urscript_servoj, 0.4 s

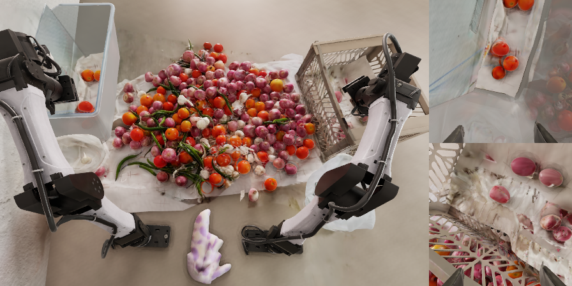R joints -27 117 120 -59 0 29, 461 -467 222, 49 -24 -83, -76 -59 -28, 65. L joints 26 109 126 -79 -7 10, 381 443 284, 36 33 -87, 36 -91 -20, 58. Camera 53 -13 837, 34 0 -94, 4 -100 1
servoj([-0.4745, 2.0480, 2.0924, -1.0363, -0.0024, 0.5065]) # right
rq_move(74) # right
servoj([0.4580, 1.9067, 2.1952, -1.3815, -0.1264, 0.1672]) # left
rq_move(94) # left

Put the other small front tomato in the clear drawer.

servoj([-0.4168, 1.8845, 1.9530, -1.0678, 0.1109, 0.3823]) # right
rq_move(76) # right
servoj([0.3764, 1.6912, 2.0252, -1.3630, -0.0865, 0.0468]) # left
rq_move(93) # left
